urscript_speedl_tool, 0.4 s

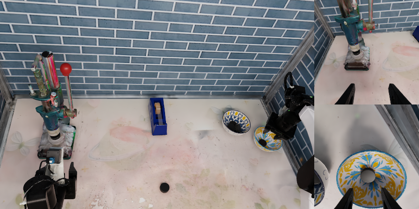R 581 808 565, 2 99 15, 87 6 -49, 44. L -170 712 325, -6 40 91, 100 3 6, 54. Camera 888, 11 77 63, 99 -14 0

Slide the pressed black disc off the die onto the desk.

speedl(in_tool([0.000, 0.000, 0.000, 0.00, 0.00, 0.00]), a=5) # right
rq_move(141) # right
speedl(in_tool([0.001, -0.002, 0.005, 0.00, 0.00, 0.00]), a=5) # left
rq_move(111) # left
